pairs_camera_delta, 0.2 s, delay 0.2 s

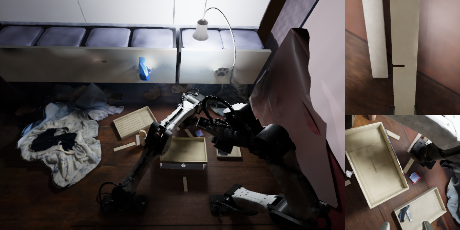R 150 73 667, -37 4 93, 40 -89 20, 31. L 74 69 1046, -11 51 85, 85 -39 35, 17. Camera 943, 2 -56 -83

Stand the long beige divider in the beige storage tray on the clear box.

R: position x=+0 y=+0 z=+0 grip=-1 | L: position x=+4 y=-8 z=-12 rotation rx=+0.7 ry=+1.2 rz=-0.8 grip=-4
